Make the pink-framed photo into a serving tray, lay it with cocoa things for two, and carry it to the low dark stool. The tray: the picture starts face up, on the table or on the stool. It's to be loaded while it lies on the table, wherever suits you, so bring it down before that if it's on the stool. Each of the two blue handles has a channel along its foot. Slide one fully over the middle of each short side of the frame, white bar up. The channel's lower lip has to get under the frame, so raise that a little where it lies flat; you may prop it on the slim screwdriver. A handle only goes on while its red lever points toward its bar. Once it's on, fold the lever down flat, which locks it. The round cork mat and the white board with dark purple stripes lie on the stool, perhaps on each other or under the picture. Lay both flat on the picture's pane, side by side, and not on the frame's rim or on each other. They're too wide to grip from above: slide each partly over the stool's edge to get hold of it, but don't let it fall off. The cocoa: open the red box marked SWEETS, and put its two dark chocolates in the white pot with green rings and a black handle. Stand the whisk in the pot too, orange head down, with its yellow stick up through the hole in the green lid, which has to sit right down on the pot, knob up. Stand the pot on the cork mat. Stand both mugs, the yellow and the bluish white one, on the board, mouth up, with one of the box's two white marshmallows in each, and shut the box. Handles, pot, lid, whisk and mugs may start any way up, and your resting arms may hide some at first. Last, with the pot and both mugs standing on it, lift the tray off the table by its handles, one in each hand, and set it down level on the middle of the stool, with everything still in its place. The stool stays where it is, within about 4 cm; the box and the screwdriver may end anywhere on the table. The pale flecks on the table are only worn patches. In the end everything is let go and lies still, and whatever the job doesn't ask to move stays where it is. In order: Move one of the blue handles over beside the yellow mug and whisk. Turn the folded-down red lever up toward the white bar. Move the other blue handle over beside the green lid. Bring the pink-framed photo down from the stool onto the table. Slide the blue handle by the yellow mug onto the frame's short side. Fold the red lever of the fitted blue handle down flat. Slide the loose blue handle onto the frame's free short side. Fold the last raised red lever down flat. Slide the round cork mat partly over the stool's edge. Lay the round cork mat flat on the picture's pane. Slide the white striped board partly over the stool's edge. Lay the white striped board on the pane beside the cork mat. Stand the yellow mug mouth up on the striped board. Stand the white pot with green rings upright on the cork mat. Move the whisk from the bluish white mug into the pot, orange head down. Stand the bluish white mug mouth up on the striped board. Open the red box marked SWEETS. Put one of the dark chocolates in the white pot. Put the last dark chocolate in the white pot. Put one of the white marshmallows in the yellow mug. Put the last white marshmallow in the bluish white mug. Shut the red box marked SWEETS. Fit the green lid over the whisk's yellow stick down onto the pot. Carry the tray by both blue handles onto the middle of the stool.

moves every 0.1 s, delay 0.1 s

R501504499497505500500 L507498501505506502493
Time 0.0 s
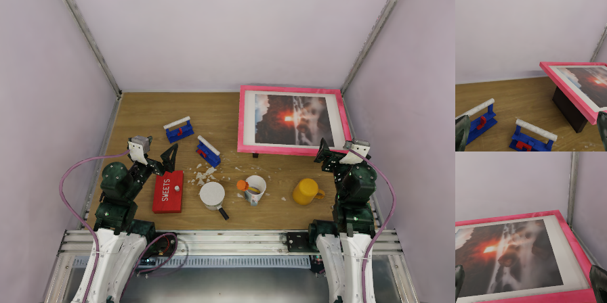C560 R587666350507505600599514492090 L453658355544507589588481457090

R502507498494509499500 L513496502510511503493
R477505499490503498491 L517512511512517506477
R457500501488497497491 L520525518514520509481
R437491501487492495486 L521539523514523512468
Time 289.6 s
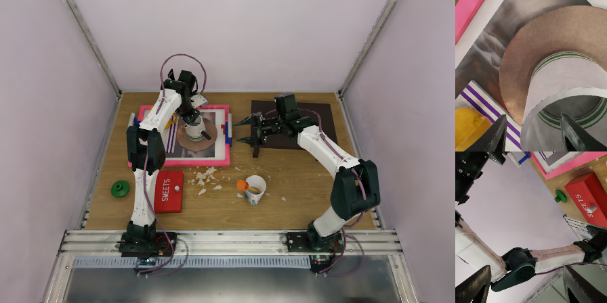C560 R511673367408537511520569430046 L462715416502597522568515428034

R547469435466502477494 L500455494
R538471439472501483500 L500463493501500499500
R526480450480499488500 L504472489500501498500
R515491462485499493500 L509479486499502497500
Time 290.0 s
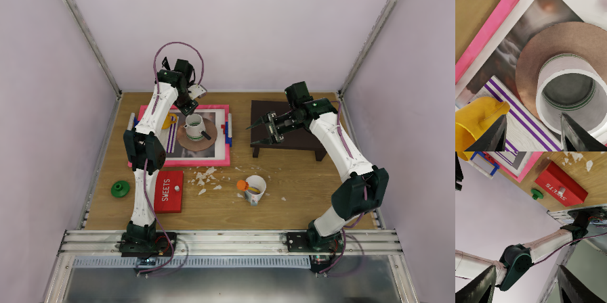C560 R520665359415553504527550418040 L462701417504596528569518429034

R508496475490499496500 L520475471500505494500
R505495484494499498500 L531462458502507491500
R503493488496499500500 L541458438503510489507
R502492489497500500500 L547451429506511486507
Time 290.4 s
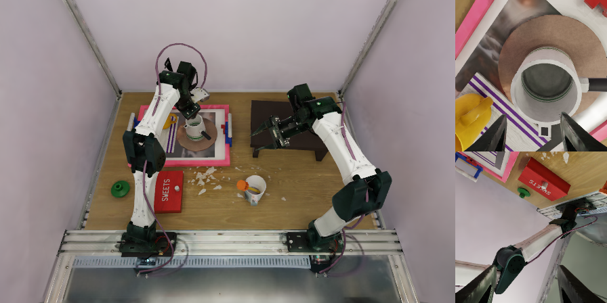C560 R523666354418557499530541414040 L469700407508597522564512424036

R501492492 L548458424507512485509
R501493494 L548469426506511484505
R500493495 L548481430505511484506
R500495497 L549487431503510485500
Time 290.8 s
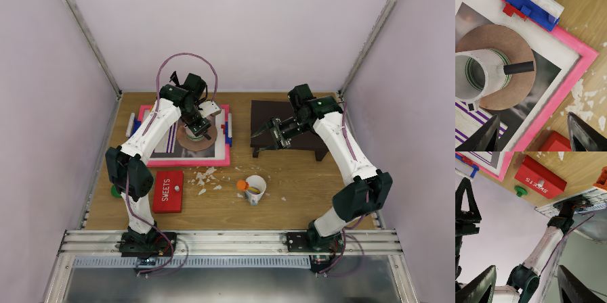C560 R523665352418557498530540413040 L481692384520595523555508417045

R499497499 L550489432503510484506
L550488432504510484500
L550488432504509483506
L550489433504509482500
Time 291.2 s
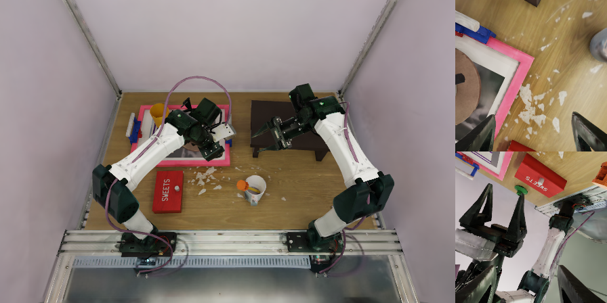C560 R523664351418557498530540413040 L496693360532593519543504410051

L546499436502509484500
L540509439501509486500
L528511457500506490500
L519509473500503492500
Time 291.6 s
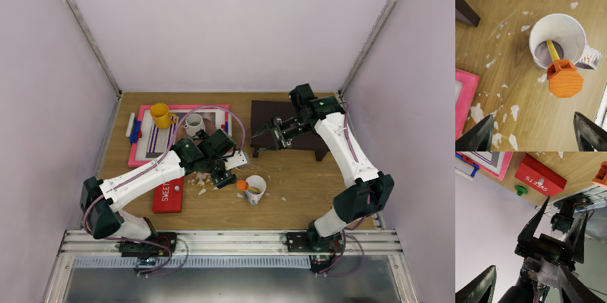C560 R523664351418557498530539413040 L510698334544589513529500404054

L512498493501499493500
L508492500502498493500
L505488503502498494500
L503488502502498495500
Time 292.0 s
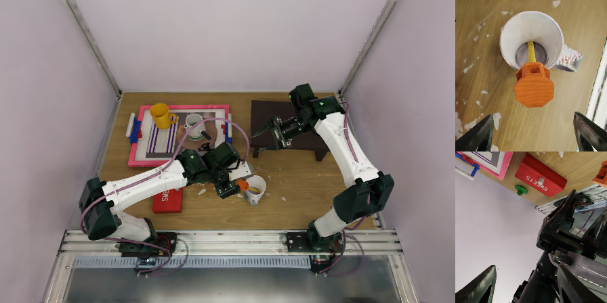C560 R523663351418557498530540413040 L512700332546588512528498404054

L502489501502499495500
L502489500502499496500
L501491501502499496500
L501494500
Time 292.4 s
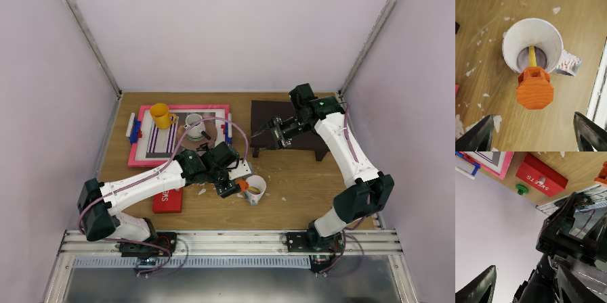C560 R523663352418557498530540413040 L513698333548587514529499404054

hold
hold
hold
hold
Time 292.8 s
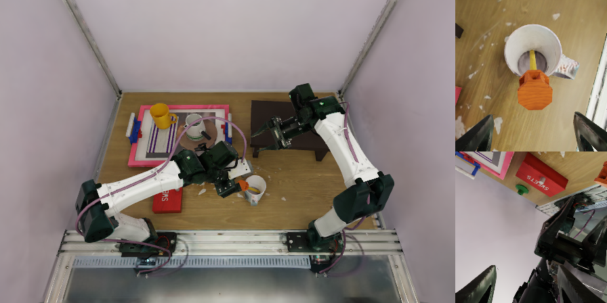C560 R523664352418557498530540413040 L513697333550586515530499405054

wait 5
L504503503501500500500
L508504505502499499500
L513513506
L516522506
L517530506
L517533507499499502500
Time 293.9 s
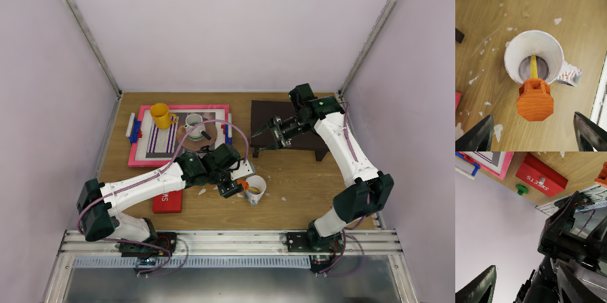C560 R523664352418557498530540413040 L516699334551585516530501405054

L515527507
L514521506500500501500
L510516505
L508512503
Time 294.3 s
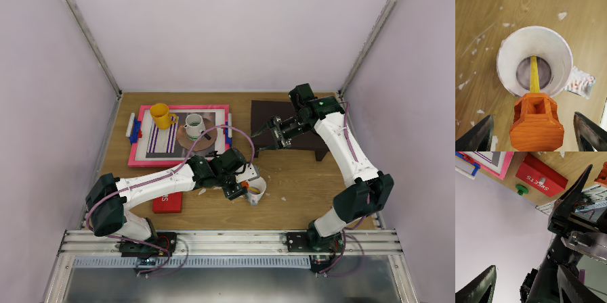C560 R523664352418557498530540413040 L519707335549586516530500405054

L505510502
L503508502
L502507501
L501507501
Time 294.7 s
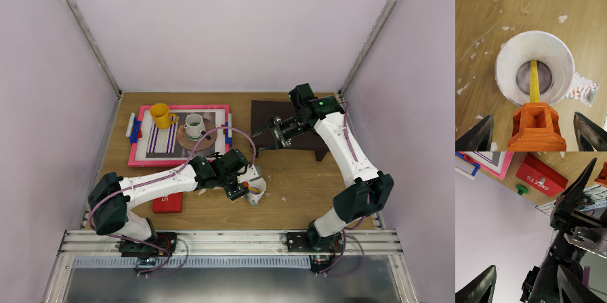C560 R523664352418557498530540413040 L520708335550585516530501405054

L501508501499500502460
L500508501499500502460
L500507501499500502460
L499506500498500503468
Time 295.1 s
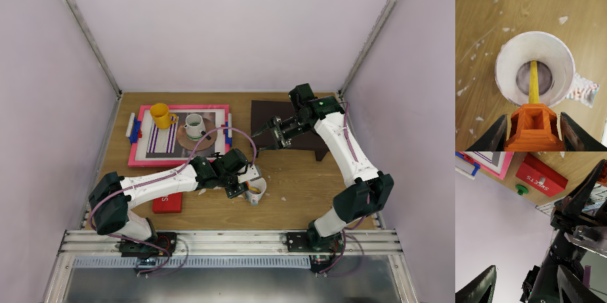C560 R523664352418557498530540413040 L521708335550585517530501405033

L499506500498500503468
L499506500498500503468
L498506499
L497506499
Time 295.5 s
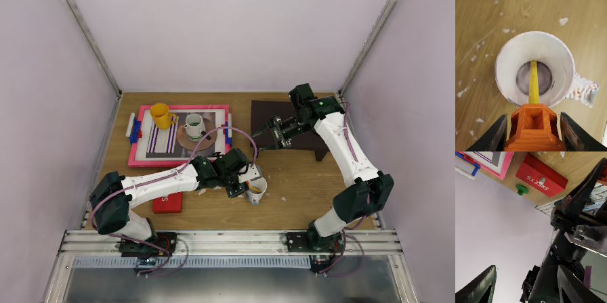C560 R523664352418557498530540413040 L521708336550585517530501405033

L497506499
L497506499
L497506499
L496506498
L496506498
L496506498
L496506498
L496506499
L496506498
L496506498
L496506498
L492504496498500504490
L488502495497500505490
L483494492496500507490
L478485490496500508490
L475464490498500507490
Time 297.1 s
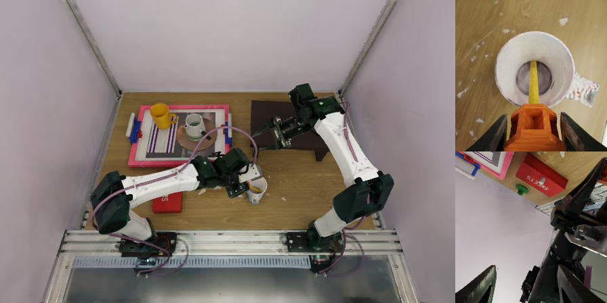C560 R523664352418557498530540413040 L521708336549586516530500405033

L474446491500501504490
L476425498508502498490
L479408504517504492490
L474406508527508488490
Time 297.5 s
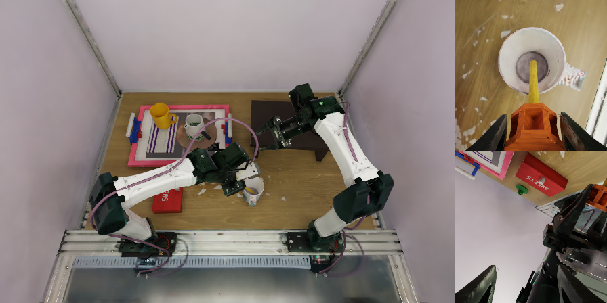C560 R523664352418557498530540413040 L516699334543589514529501404033

L469411510535511488490
L465426510539512489490
L466436511541512490490
L467451512538510491490
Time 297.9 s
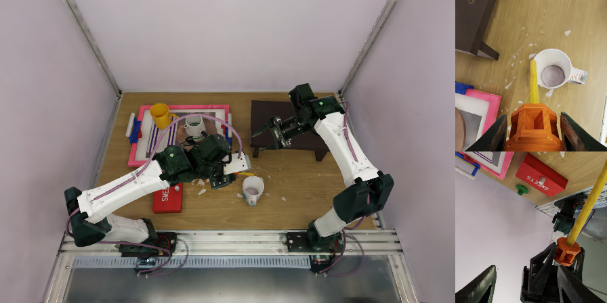C560 R523664352418557498530540413040 L509677334554578532521524405033

L471458514536509492490
L479464514529506492490
L485466511524505492490
L492471508517503492490
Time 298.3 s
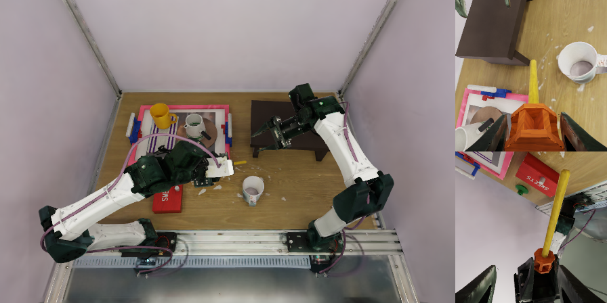C560 R523664352418557498530540413040 L501670336560566546514547413033

L496475506512502493490
L498478504509501493490
L498478503508500493490
L498479502507500493490
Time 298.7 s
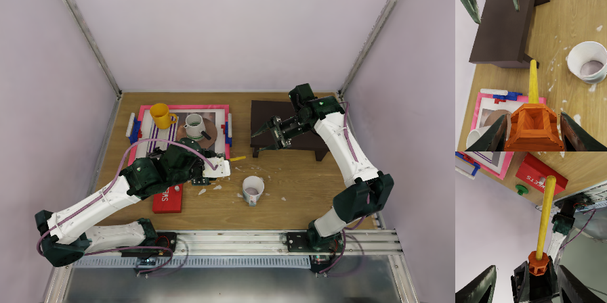C560 R523664352418557498530540413040 L500668337561562549512553416033

L497479502507500494490
L497481502506500494490
L498486502504499496490
L499493502502499498490
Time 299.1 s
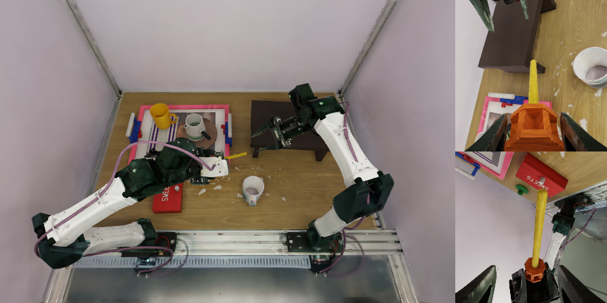C560 R523664352418557498530540413040 L499663338564556552515557419033

hold
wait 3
R496501503501501501500
R491502506503502501500
R483510504502502501500
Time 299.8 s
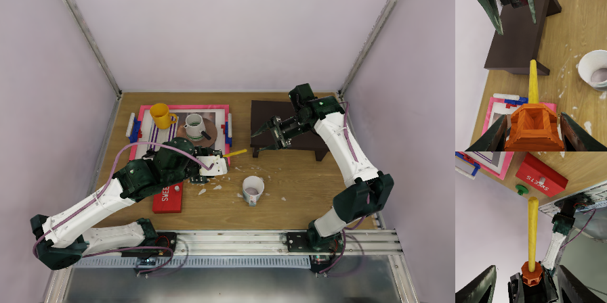C560 R523664352418557499529540413040 L499663338564555553516558420033

R475515500
R472516496
R473513497504501501500
R477508500505501501500
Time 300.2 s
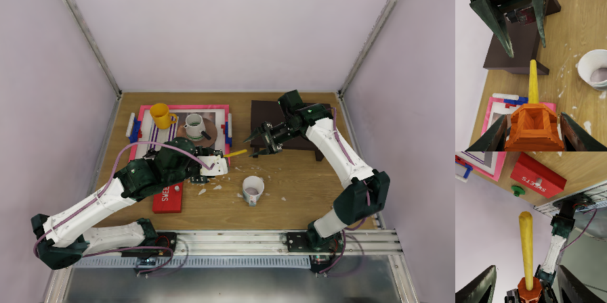C560 R516671350418557495530536412040 L499663338564556552516558420033

R480506502505501501500
R485504502505502500500
R490503502505502500500
R495500503505502500500
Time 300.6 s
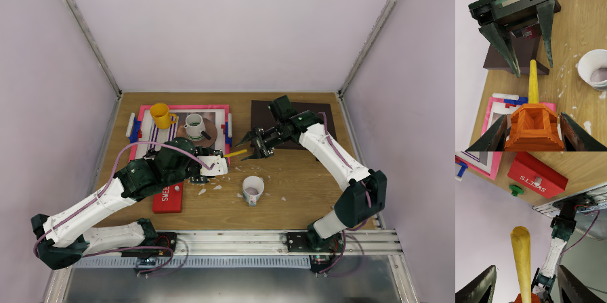C560 R510674349418556494531536412040 L499663338564556552516558420033

R498497503505502500500
R499495502505501500500
R499495501505501500500
R499495501505501500500
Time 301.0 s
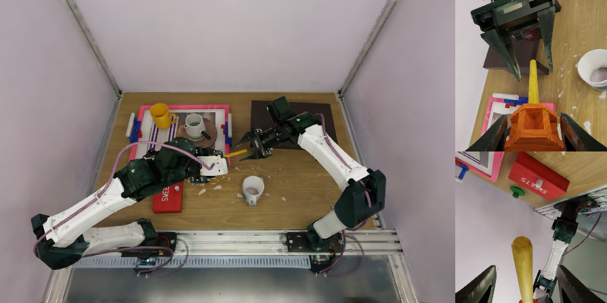C560 R510675350418556495530536412040 L499663338564556552516557420033

R499495501505501500500
R500495500504501500500
R500497500
hold
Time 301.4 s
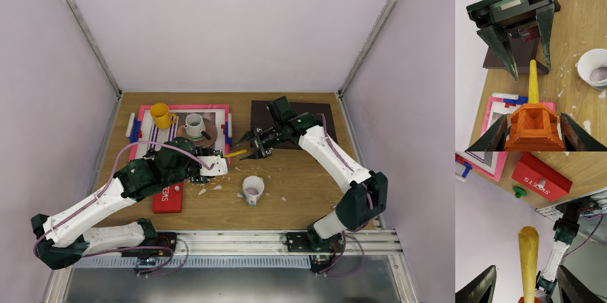C560 R509674350417556498529540413040 L499663338564556552515557420033

R500502501
R500502500
hold
hold
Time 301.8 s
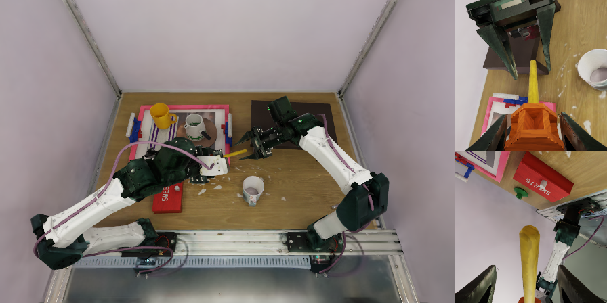C560 R509673350418557499529540413040 L499663338564556552515557420033

R499502500
R498503499
R498503499499499500460
R498502499499499500460
R499500501500500500476
R499500501500500500491
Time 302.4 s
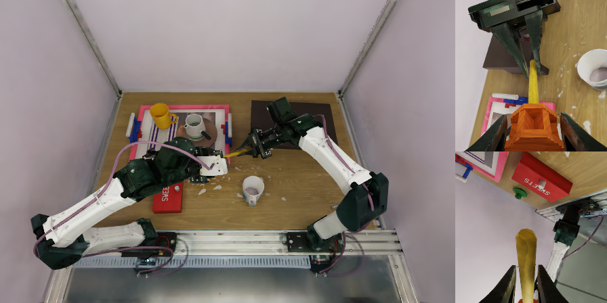C560 R509674349418557498529540413010 L499663338564556552515557420033

R499500501500500500491
R499500501500500500491
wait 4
L501499500499500499524
L501498500499501499524
L501498500499501500523
hold
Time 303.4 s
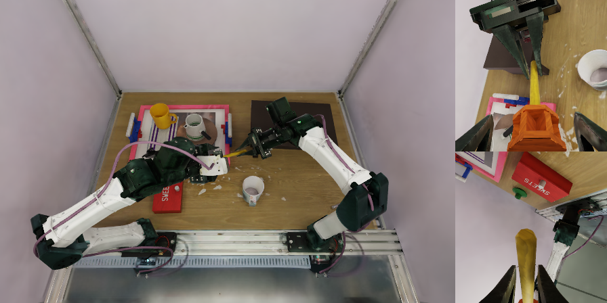C560 R509674349418557498530540413010 L499662338564556553516558420055

L501502499
L500504499
L494505495497500502500
L488505490496500504500
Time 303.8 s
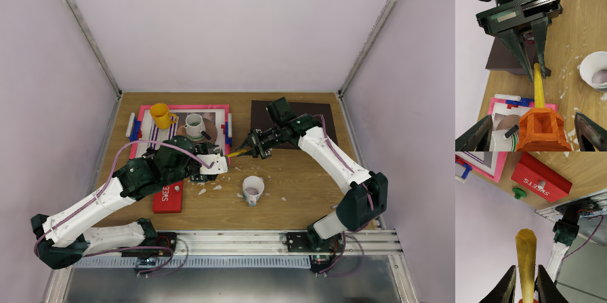C560 R509674349418557498530539413010 L499661339564555553516558420055

L481495484497500502500
L475482479499501500500
R506501502507497497491 L476477480
R511503503513495494491 L480478483501500497500
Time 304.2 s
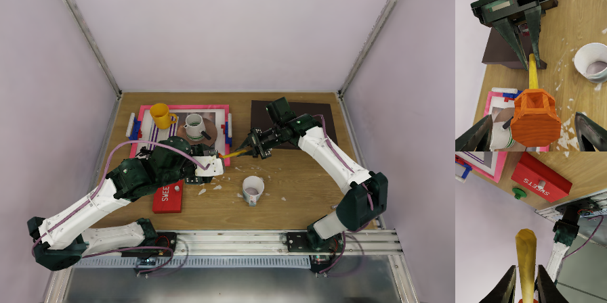C560 R509674349418557498530540413010 L495660336563558552515557419055

R519499508525492490491 L488491489
R525496512533489487491 L495502493
R531491516540488484491 L498505496
R535486518545487483491 L499503496
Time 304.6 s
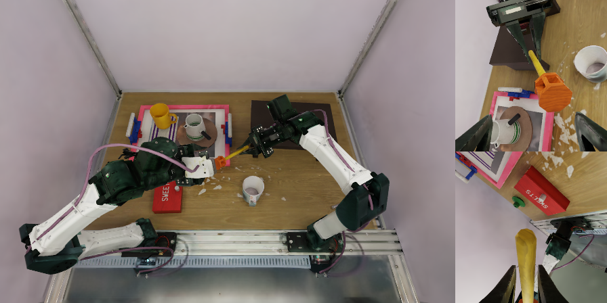C560 R512674352423563507540557429010 L491655333564556552516557420055

R538485517547486481491 L505510494497506504500
R539481516549486481491 L511518491496512508500
R539478517550485481491 L520534493493519515496
R538477518551485481491 L527545495491525520495
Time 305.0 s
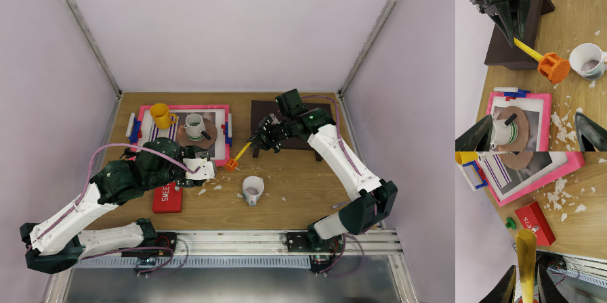C560 R520671356430567523555572458010 L492657332565559548510556418055

R537477519551485481491 L533557497488530525492
R535478521552485481491 L535564497486533528495
R534481521552485480491 L535565494485535529493
R533481522552486480491 L532562491484536528495
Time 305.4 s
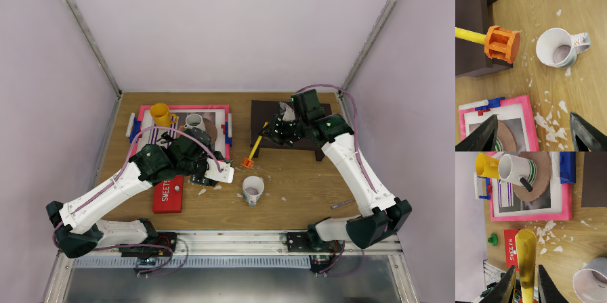C560 R530666359435562544569573500010 L503677333555580525476543413047

R532479522553486480491 L530558491484536527492
R531476522554485480491 L529558490483536528495
R530475522554485480491 L527551491484533525493
R529474521554485481491 L527545489486530522500
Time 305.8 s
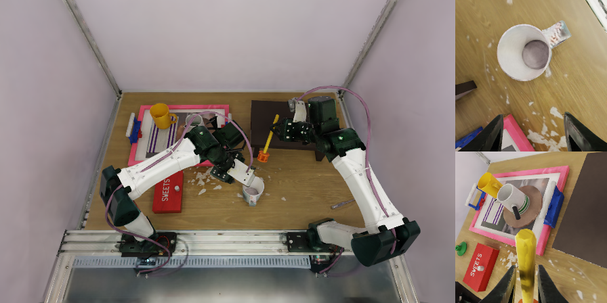C560 R540665364437549560577553537010 L515696335533594499443519420038

R527478518548486482491 L517530486488523515500
R525482515544488483491 L508518486491517511500
R518484511534490487491 L497507484492511507500
R512488507527492490491 L493501485494507505500
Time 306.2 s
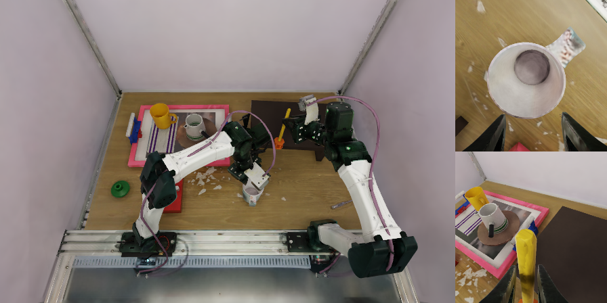C560 R550664370438533571578522558010 L523707335518597487426505432035

R504488503519493494491 L492501485494505504500
R501490500513495496491 L492502485494504504500
R499491498509496497491 L493502486494503503500
R500493498507497498491 L494502486494503503500
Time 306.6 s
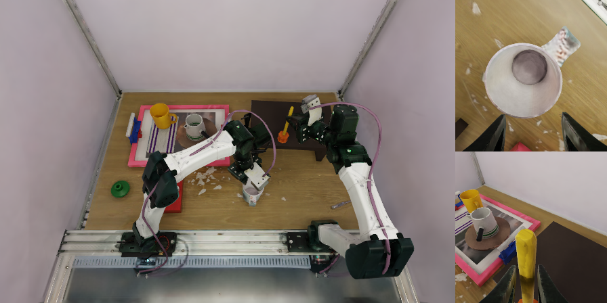C560 R552663373436526572576509565010 L522706334517598486424503435035

R501494498506498498491 L495502488495502502500
R501494498505499499491 L496502491496502502500
R501496498504499499491 L497502495
R500498499 L498502498
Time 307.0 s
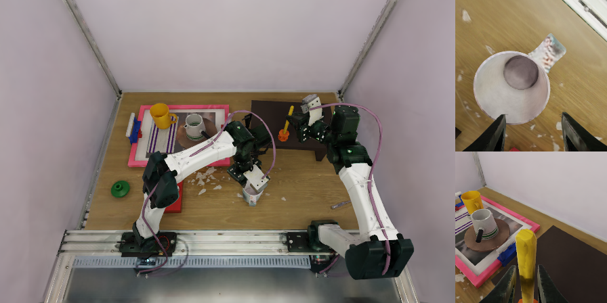C560 R552661373435525572575506566010 L521706332515597482423500436035

L499502500
R501503501 L500502501
R501503501 L500502501
R501503501
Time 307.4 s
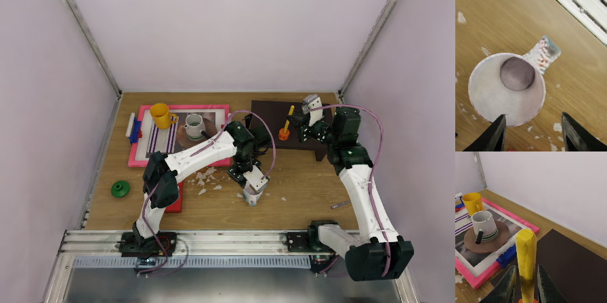C560 R552661372435523572575504567010 L521706331514597481423499437035

hold
R499502500
R499502500
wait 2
L504503502502499498500
L507506504503498496500
L505516500503497497500
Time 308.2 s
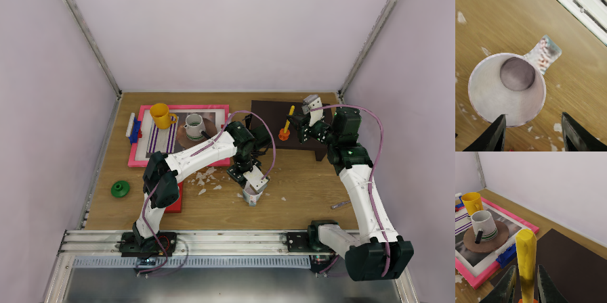C560 R553661372435523572575504566010 L521707331514597481423499437035

L503522495503497497500
L502523492503497497500
L504517493504498496500
L508507497505498494500
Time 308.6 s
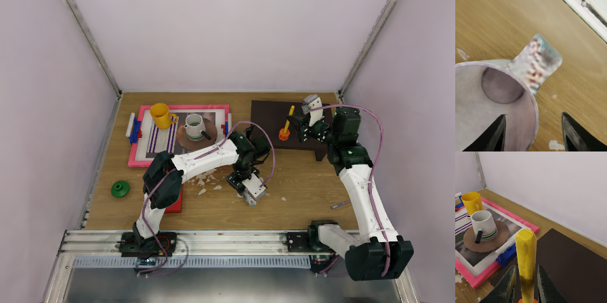C560 R553661372435523572575504566010 L519719328510597478423494436035

L509503500505498494500
L507499501505498495500
L505496501504498495500
L504492502504498496500
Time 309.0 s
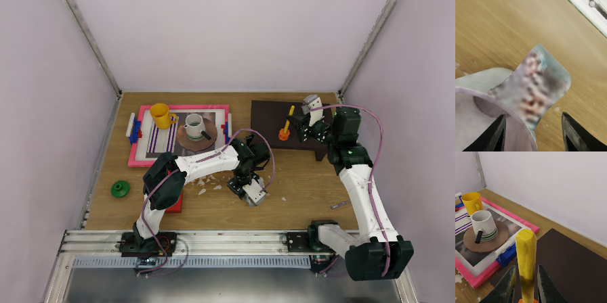C560 R553661372435523572575504566010 L521725326511597479423495436035

L503490502504498496500
L502487502504498496500
L502487502504498497500
L501487502503499497500
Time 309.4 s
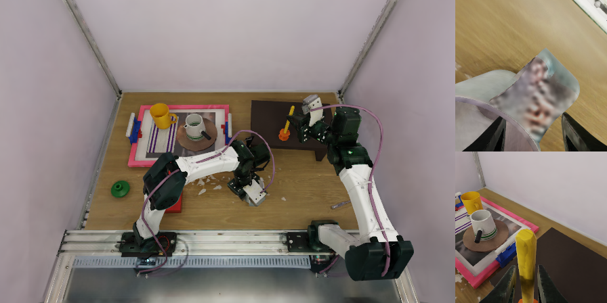C560 R553661372435524572575504566010 L521726327512597479423496436035

L501487502503499497500
L501487502503499497471
L500490502503499498471
L500496501502499499482
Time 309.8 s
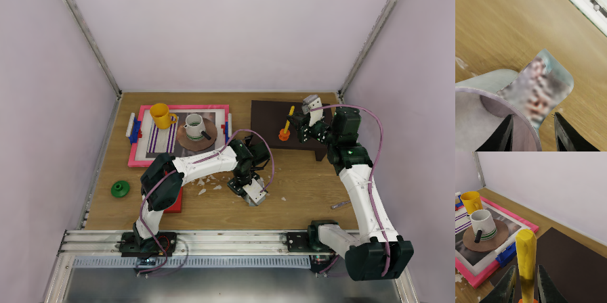C560 R553661372435524572575504566010 L522722327515597481424499435015

hold
L500504500
L500502500
L501501500500500500494
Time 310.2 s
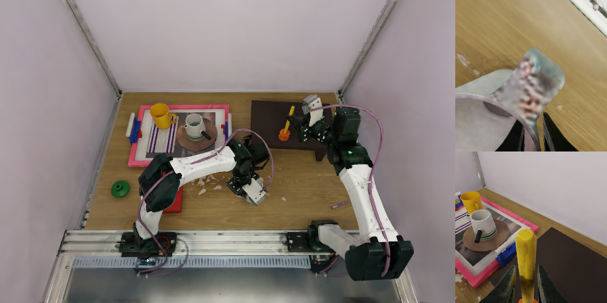C560 R553661372435524572575504566010 L521722327515597482424500435007

L501501500500500500494
L501501500500500500494
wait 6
L498499499499500502494
L496497498
L495490498498500503494
L494483498498500503494
L490469505499496501494
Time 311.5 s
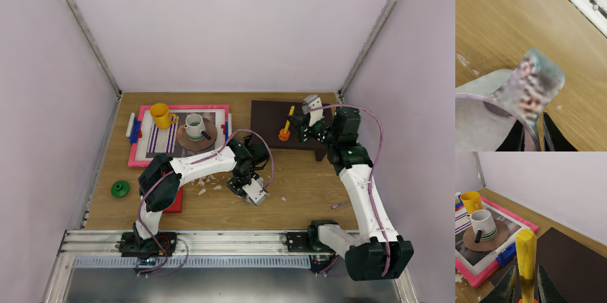C560 R553661372435524572575504566010 L521721327514597482424499435006

L487458514501492499494
L467459526501483499494
L448459536501476499494
L433462545501471500494
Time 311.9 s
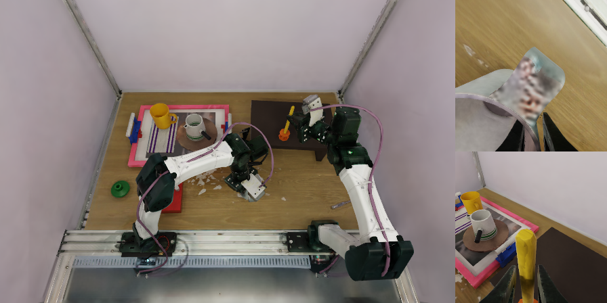C560 R553661372435524572575504566010 L516712332517597484432500427006

L426470544500469502494
L427480541498470503494
L429486539497470503494
L429489540498470503494
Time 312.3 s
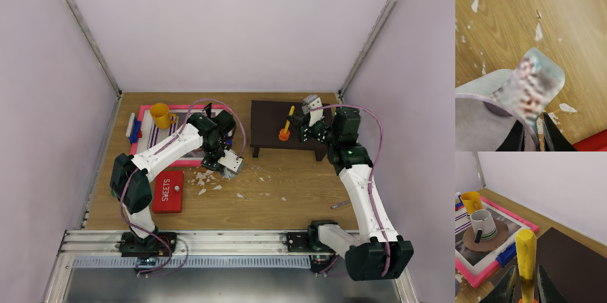C560 R553661372435524572575504566010 L495704349522597492459502409006

L429490541499470502494
L429493540499470502495
L430496539499470501495
L434499537499472501495
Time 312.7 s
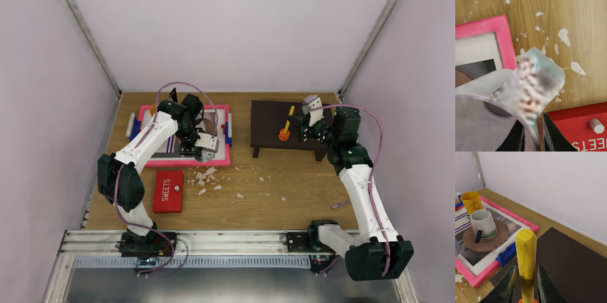C560 R553661372435524572575504566010 L477702363522597498487501401006

L439501537499473501495
L442504538500473501494
L443508542500473501495
L441510547501473501495
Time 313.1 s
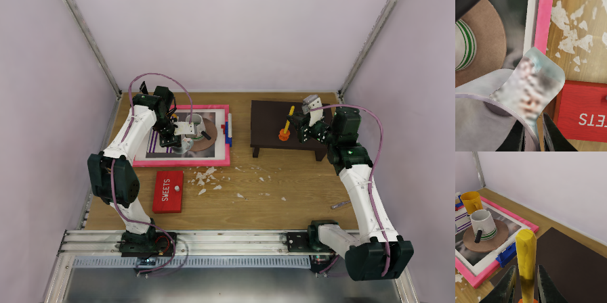C560 R553661372435524572575504566010 L457703374521598504516500401006

L440509552503473500495
L452513544503479500495
L464517533502484500495
L481518518501492500495
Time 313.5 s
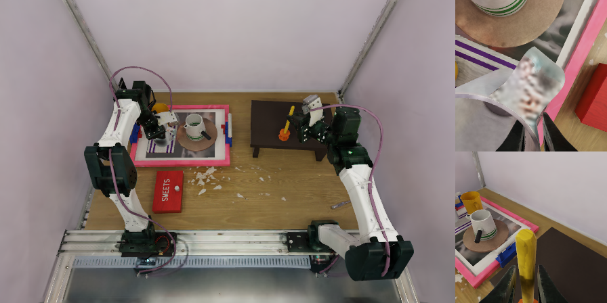C560 R553661372435524572575504566010 L439706386519598509541500409006

L492516510500496500495
L496512506
L496510503
L496508503
